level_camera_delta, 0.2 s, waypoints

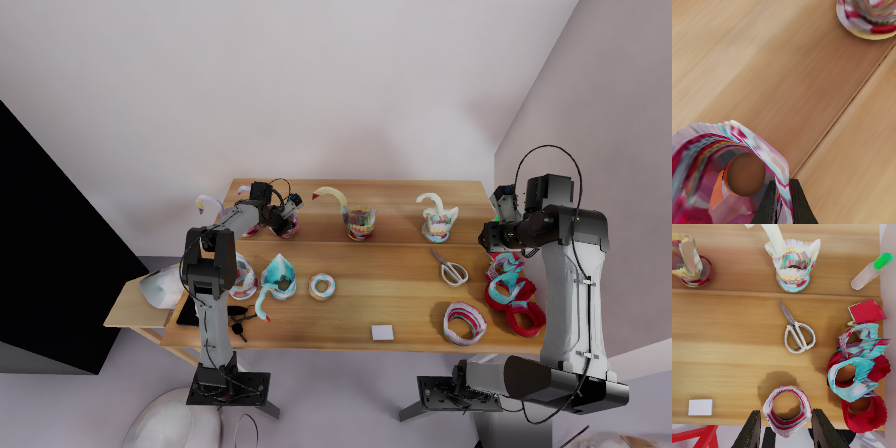R 379 549 396, -1 86 51, 100 0 2, 36. L -159 795 637, 46 79 40, 63 3 -78, 11. Camera 881, 0 78 63, 100 -1 0

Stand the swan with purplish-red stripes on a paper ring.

R500500500500500500501 L503475509506499499496
